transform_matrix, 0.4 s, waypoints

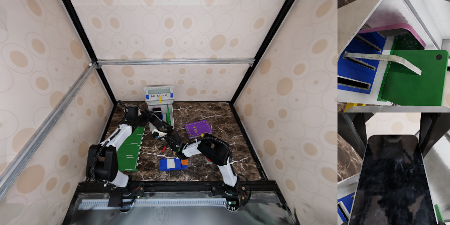R 362 110 158, 85 52 3, 30 -54 79, 71. L 423 188 187, 68 -47 -57, 30 -53 79, 71. Camera -130 60 887, 64 -1 -76, -1 -100 0
right matrix: -0.425 0.302 0.854 0.362 0.662 -0.540 0.520 0.110 0.618 0.786 0.030 0.158; gripper: 0.071
left matrix: 0.669 0.298 0.681 0.423 0.709 -0.530 -0.465 0.188 0.223 0.794 -0.566 0.187; gripper: 0.071

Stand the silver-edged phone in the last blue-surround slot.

right matrix: -0.422 0.301 0.855 0.362 0.663 -0.540 0.518 0.110 0.618 0.786 0.029 0.158; gripper: 0.064
left matrix: 0.670 0.297 0.680 0.423 0.708 -0.530 -0.466 0.188 0.222 0.794 -0.566 0.187; gripper: 0.061
